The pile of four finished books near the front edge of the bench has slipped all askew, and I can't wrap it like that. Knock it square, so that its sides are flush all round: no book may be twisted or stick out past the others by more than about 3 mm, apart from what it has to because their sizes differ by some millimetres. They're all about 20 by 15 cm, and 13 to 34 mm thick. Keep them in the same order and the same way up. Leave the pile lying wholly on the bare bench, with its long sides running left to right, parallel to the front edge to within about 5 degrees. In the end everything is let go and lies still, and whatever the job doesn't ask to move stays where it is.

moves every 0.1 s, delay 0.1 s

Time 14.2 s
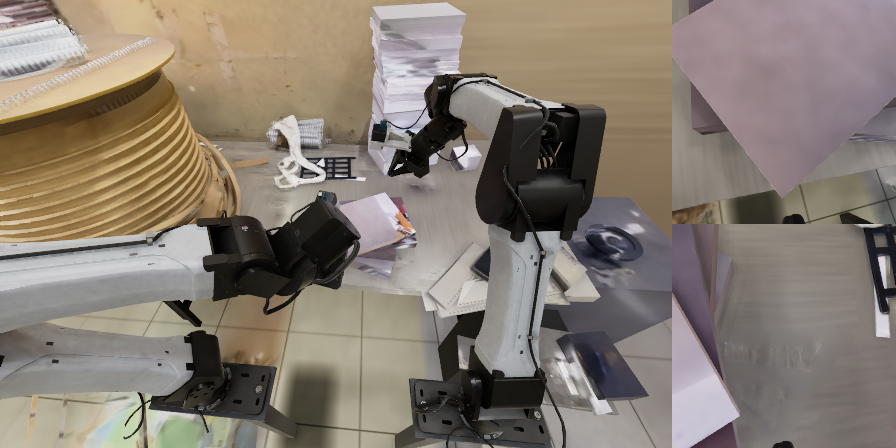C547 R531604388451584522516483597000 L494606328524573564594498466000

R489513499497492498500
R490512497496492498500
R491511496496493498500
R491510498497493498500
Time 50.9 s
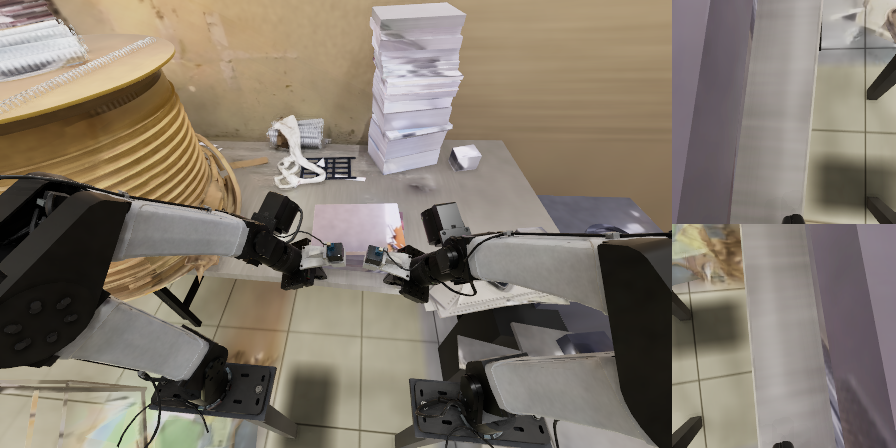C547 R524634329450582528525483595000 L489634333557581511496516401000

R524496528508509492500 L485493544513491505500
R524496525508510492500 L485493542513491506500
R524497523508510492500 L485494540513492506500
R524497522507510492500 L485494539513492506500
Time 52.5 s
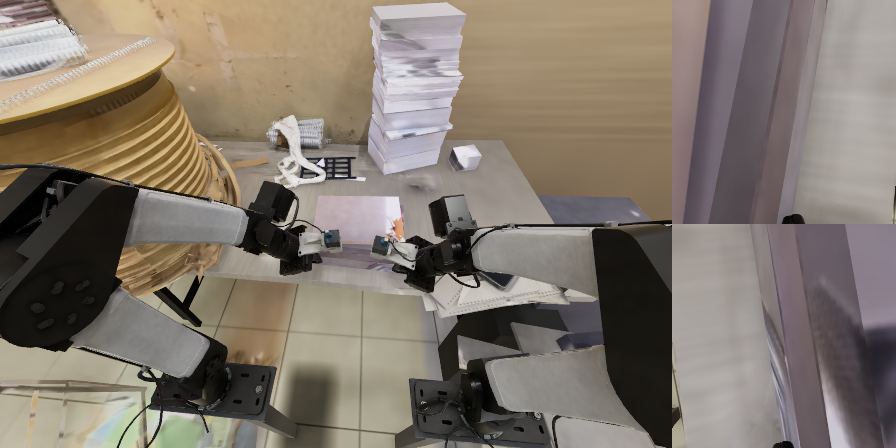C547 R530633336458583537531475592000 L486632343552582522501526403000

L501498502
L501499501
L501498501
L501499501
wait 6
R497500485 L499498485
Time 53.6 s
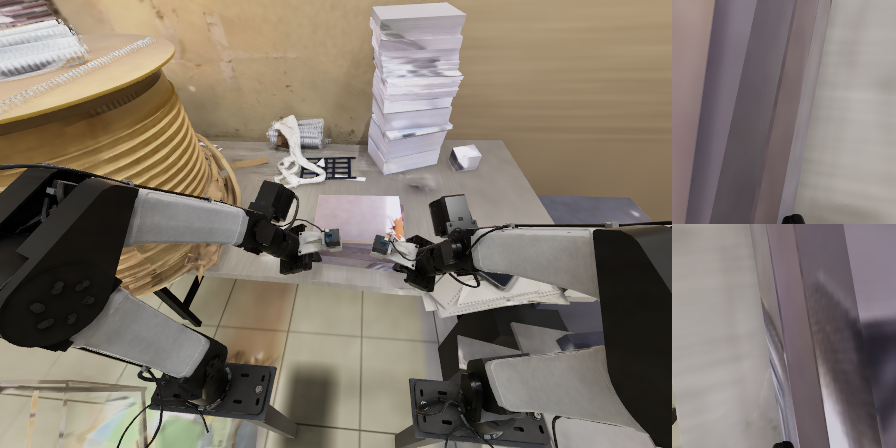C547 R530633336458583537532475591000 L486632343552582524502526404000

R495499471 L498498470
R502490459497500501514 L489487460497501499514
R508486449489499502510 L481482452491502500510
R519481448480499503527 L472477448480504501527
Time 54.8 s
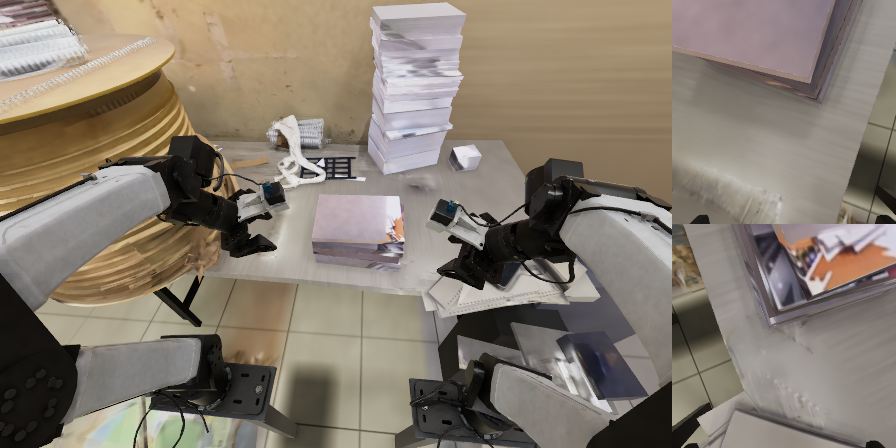C547 R551605326455579542555487583083 L462603342556577531527519406084

R489486488498512527514 L512489474487490473514
R486489489498507522507 L516494474487494478508
R482495488496503518500 L519501472487499483500
R480502486493499516500 L520507471486503486500
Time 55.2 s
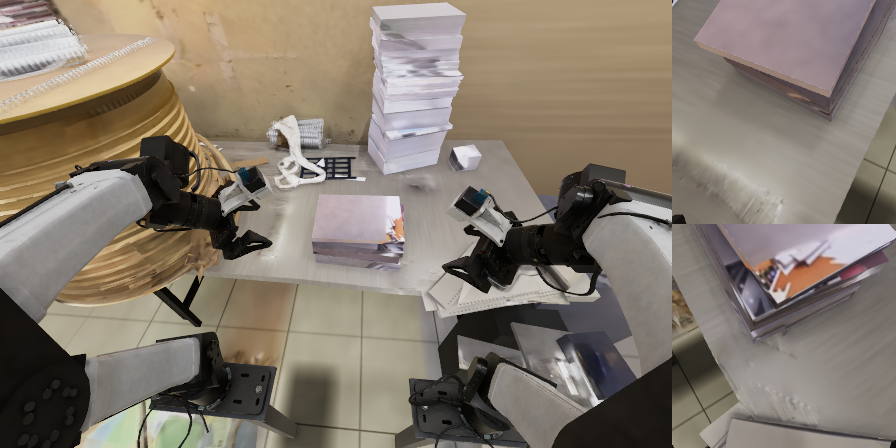C547 R552600326452572551563488576093 L461598343561570538538516409094

R481505485492499514500 L518510471486504488500
R482506485492498513500 L517511470486504490500
R483507485492498512500 L516512470486504490500
R486506487493498510500 L514510472487504492500
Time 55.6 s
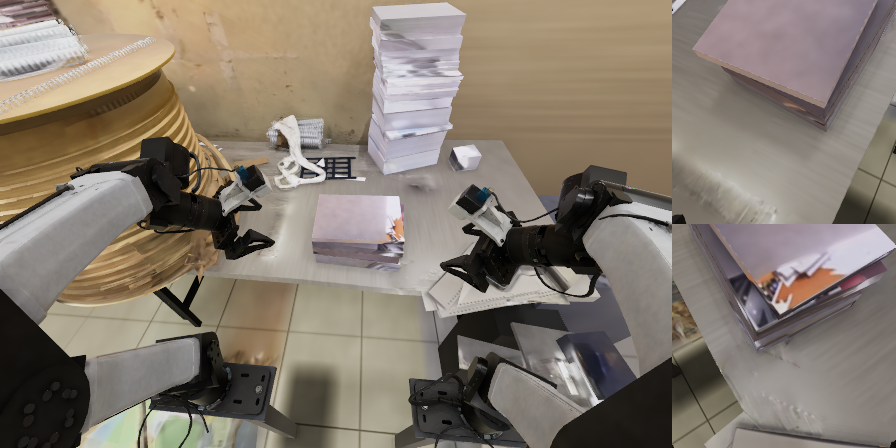C547 R550600326448569550564492577093 L462599341564568536538512408094

R489504490494499508500 L511505477489503493500
R493502493496499505500 L508503483491502496500
R496501495497499502500 L505502487494501497500
R499501497 L503503491495501499500
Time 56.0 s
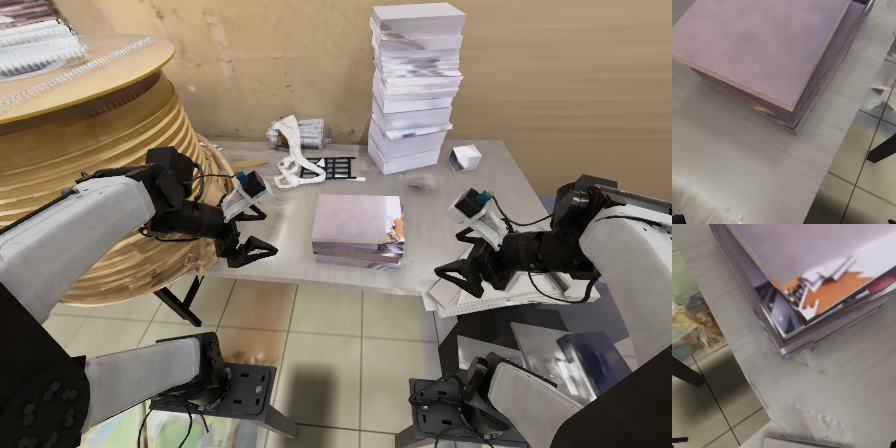C547 R548601323443568546563500577093 L464600337568567530537503407094

L502502494497501500500
L500501498
hold
hold
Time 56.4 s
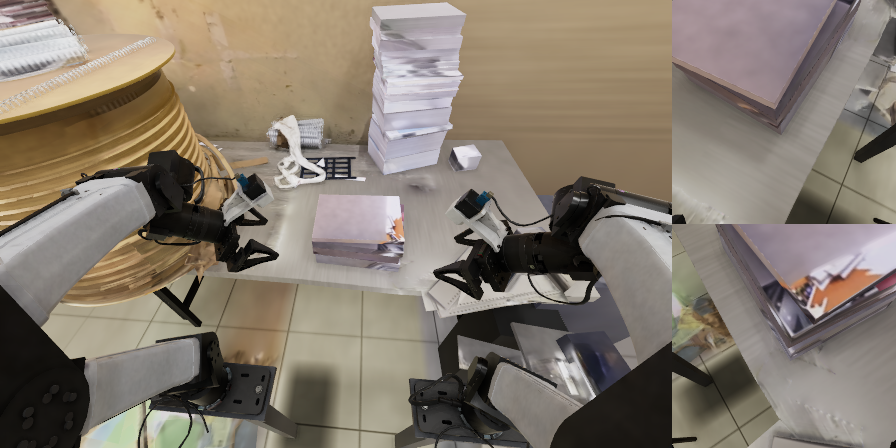C547 R547601323442568545563502577093 L465600335569567527537500407094

L499500502
L499500502
L499500502
R501500501 L499500502
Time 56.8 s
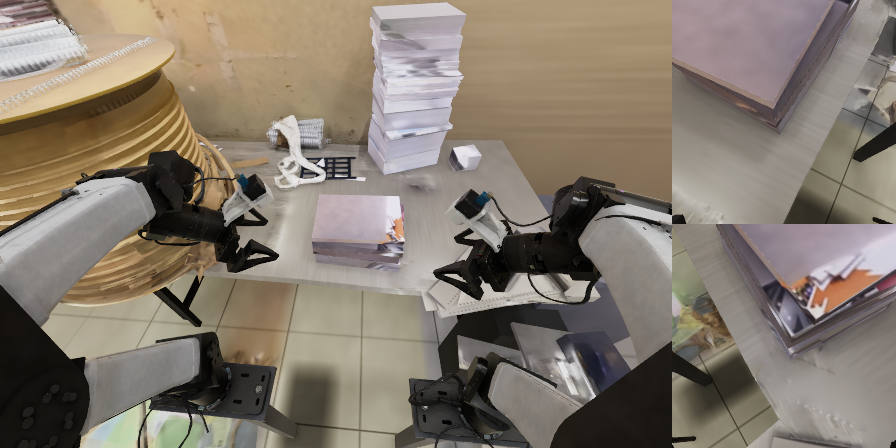C547 R547601323442568545563501578093 L465601335569567527536500407094

L499500502
L499499502
R502500501 L499499502
R503499516499496497485 L499499502
R503499531498491495485 L499499502
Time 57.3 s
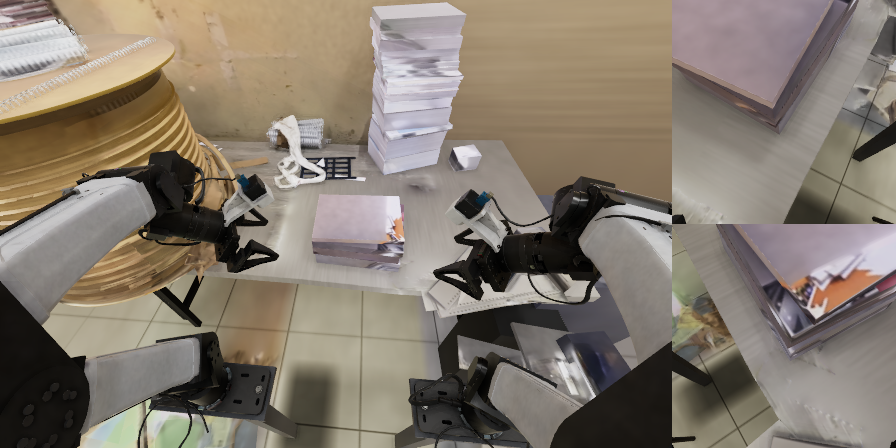C547 R547601323442568545562501578087 L465601335569567527536500407094

R504498539498488493491 L499499502
R505500543498487492484 L499499502
R505500542499487491484
R504498538500487491492
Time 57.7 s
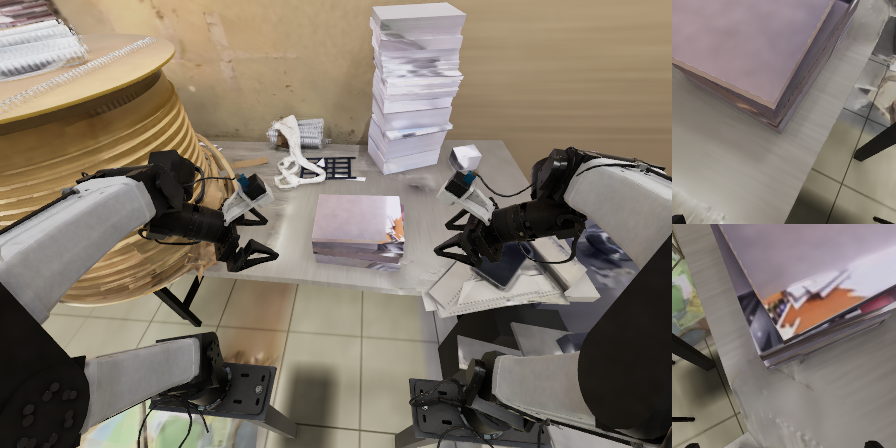C547 R548601337440573534551502586064 L465600335569567527536500407094

R503500537499487491485
R502501536497486491485
R500501531497487492491
R498504531497487492483
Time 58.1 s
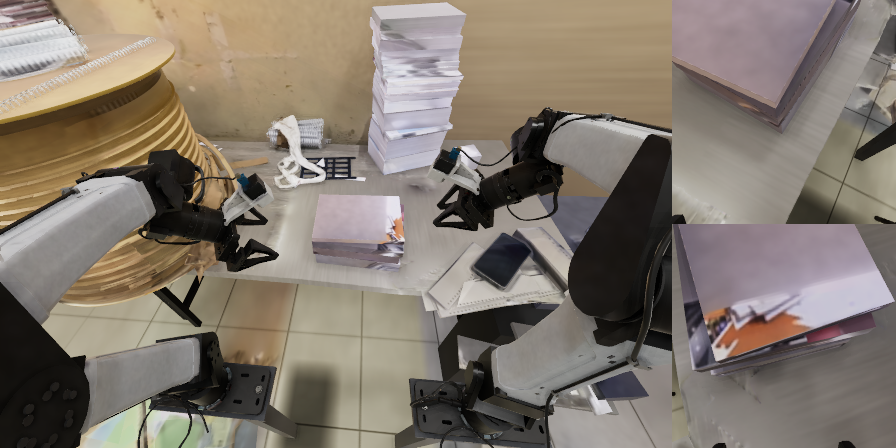C547 R550600352443578526538497592049 L465600336569568527536501407094

R495506529496487492483
R494505529496487492491
R489508529496488492482
R486511527496488492482
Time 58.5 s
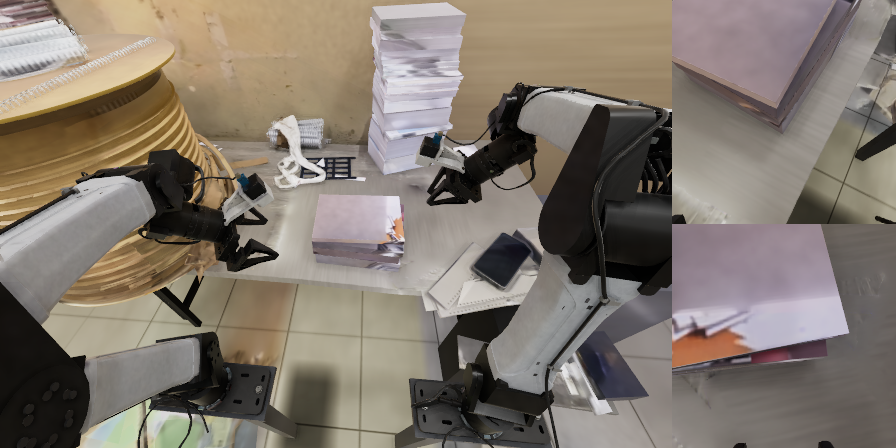C547 R548601364446582519526495597024 L465600336569568527536501407094

R482513529496488492490
R487512520497491494500
R485514519496492494491
R483515519496492493491
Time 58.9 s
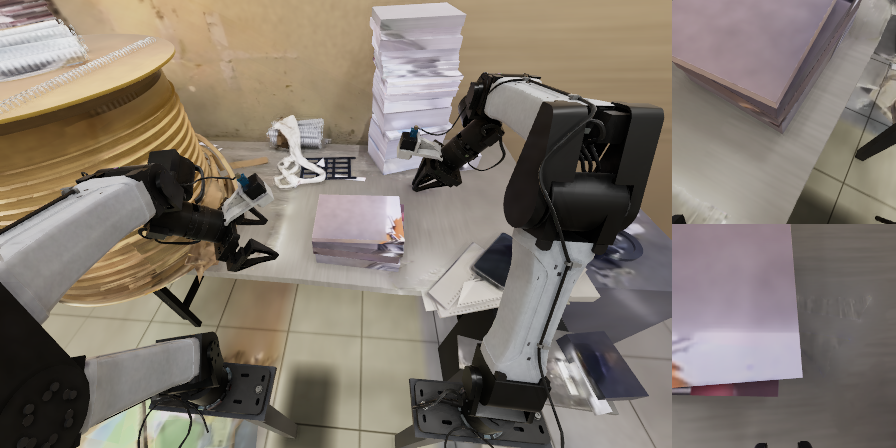C547 R543604374449585513515494599009 L465600336569568527536501407094

R480515526498491492500
R476522522497490492496
R476526516496490491500
R478531512495491491500
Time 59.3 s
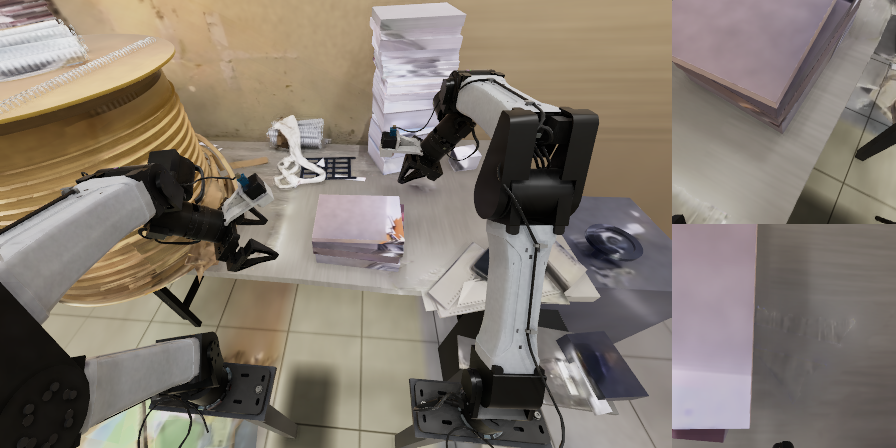C547 R535608384454588509504492600000 L465600336569568527536501407094

R479534509496491491500
R488527503496494494500
R493523500496496494500
R496518500498498495500
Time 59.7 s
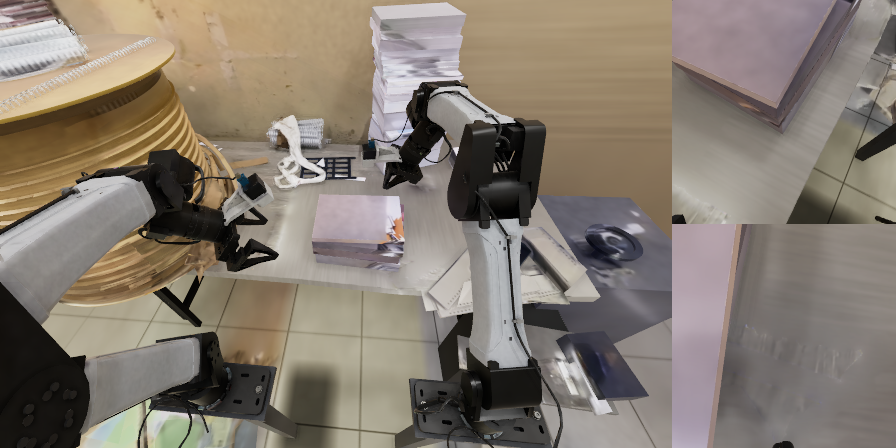C547 R529616387459591503495494600000 L465600336569568527536501407094

R496515496499499495500
R496516491498499496500
R496514486498500496500
R498502487
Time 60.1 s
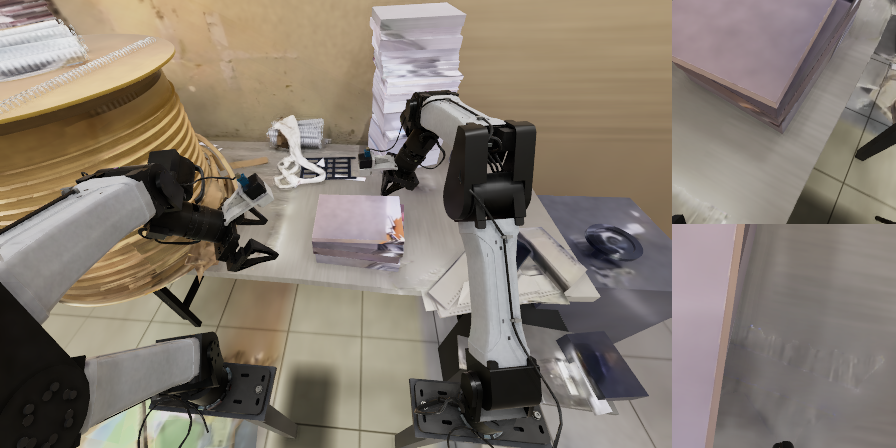C547 R528623384462593499493498600000 L465600336569568527536501407094

R500491490503501498500
R500485492505501499500
R500487494503501499500
R500492492
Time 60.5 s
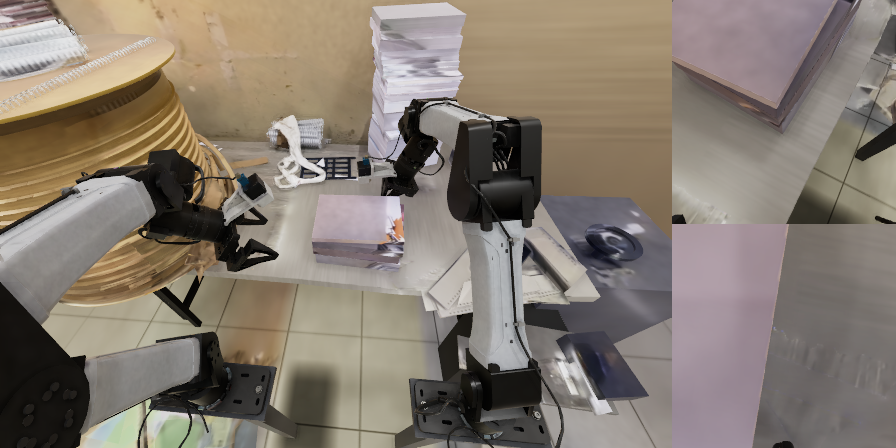C547 R528622382463593501493496600000 L465600336569568527536501407094

R501495491
R501496490
R502495487
R503495486
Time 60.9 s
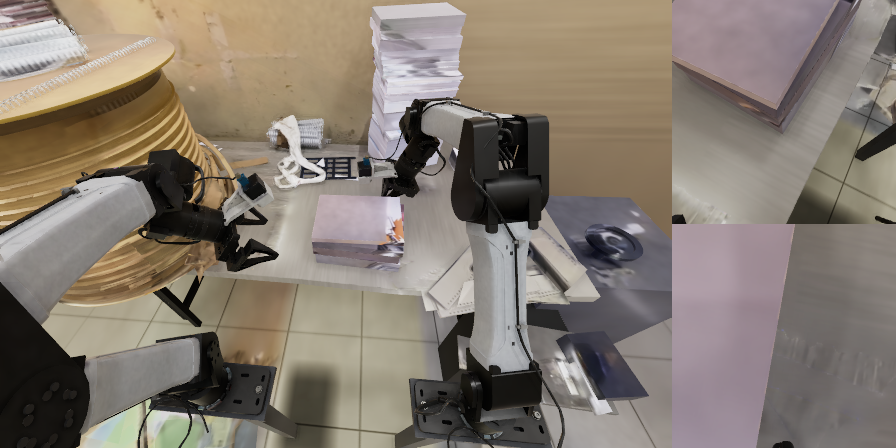C547 R528622381463593503493494600000 L465600336569568527536501407094

R504496485
R504496487
R503497489
R503497490
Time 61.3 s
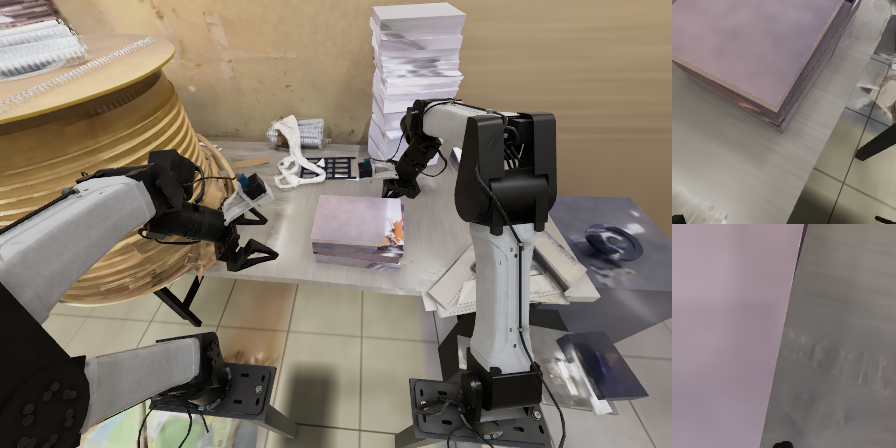C547 R528621380463593504493493600000 L465600336569568527536501407094

R502497490
R503497490
R503497490
R502498491
R502498493
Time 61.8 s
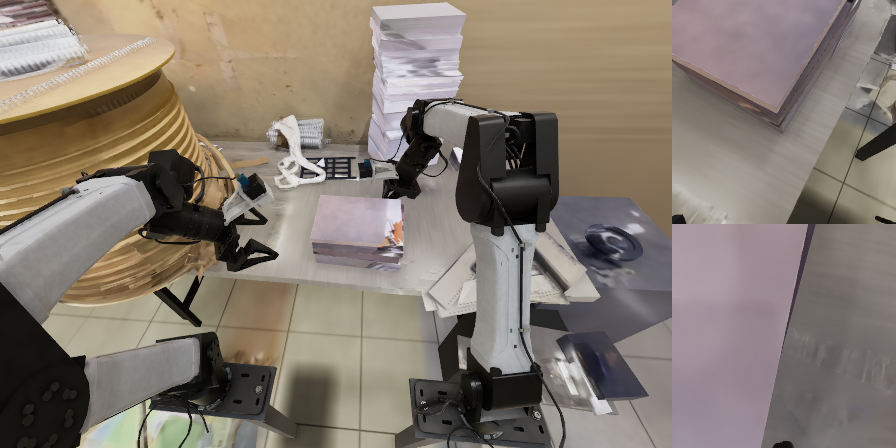C547 R529621379463593503493494600000 L465600336569568527536501407094

R501499495
R501500496
R500500498
hold
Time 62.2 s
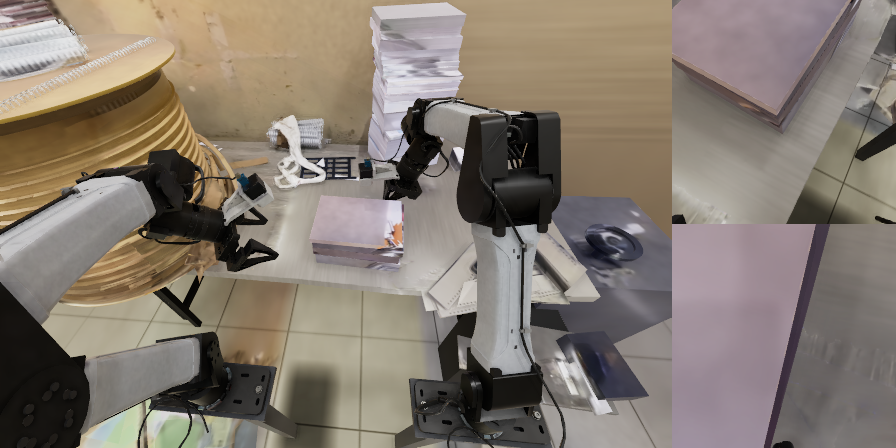C547 R529620378464593502493495600000 L465600336569568527536501407094

hold
R504499504499501501500 L501508512500506500500
R508499509499502502500 L502516524500512501500
R506498509 L502514523500511501500
R510502511499502504500 L504517524502514501500
